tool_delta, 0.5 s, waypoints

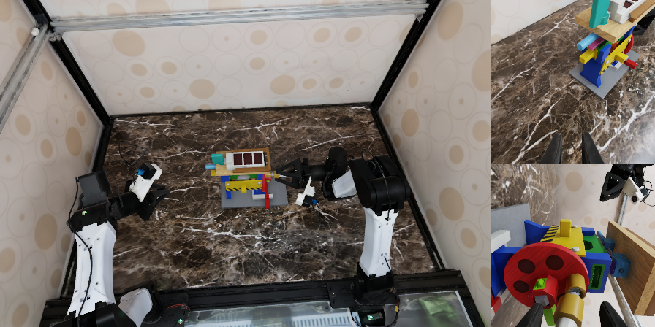R 111 818 480, -100 1 -6, -1 -100 -6, 48. L -233 726 376, 59 53 61, 72 0 -69, 19. Camera 927, 0 84 54, 100 0 0

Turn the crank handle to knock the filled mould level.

R497501500500498500501 L500500500500501501500
